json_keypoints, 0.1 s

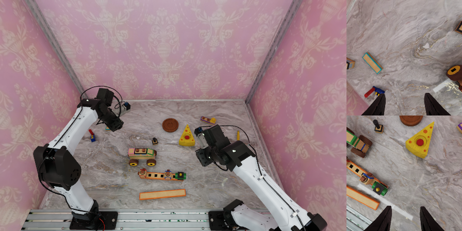R 226 -177 200, 43 25 -87, 49 -87 0, 42. L 411 248 182, 36 -5 -93, -69 -69 -23, 55. Camera -114 -57 872, 64 1 -77, 0 -100 -1
{"right": {"points": [173.7, -206.8, 303.9, 210.5, -150.5, 199.8, 241.0, -204.4, 199.8]}, "left": {"points": [368.1, 253.6, 293.5, 385.2, 222.1, 173.0, 436.8, 273.6, 190.1]}}

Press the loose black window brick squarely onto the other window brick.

{"right": {"points": [173.6, -206.9, 303.7, 210.2, -150.1, 199.7, 241.1, -204.7, 199.7]}, "left": {"points": [392.5, 282.3, 286.5, 428.2, 245.6, 171.6, 469.3, 306.4, 189.8]}}
